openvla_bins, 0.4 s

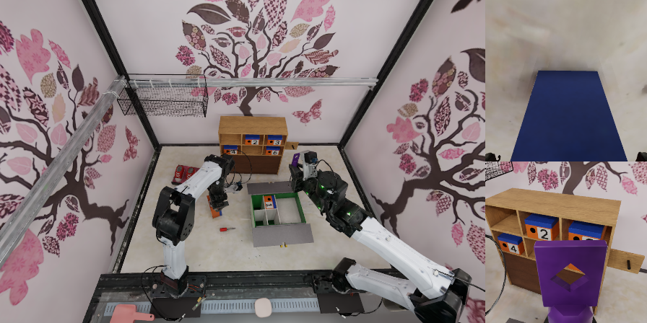R 186 18 708, -34 -59 73, 94 -27 23, 20. L -122 176 880, -15 67 72, 36 72 -59, 93. Camera 890, 1 -64 -77

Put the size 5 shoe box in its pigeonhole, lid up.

128 128 128 128 128 128 42 127 127 128 128 128 127 255
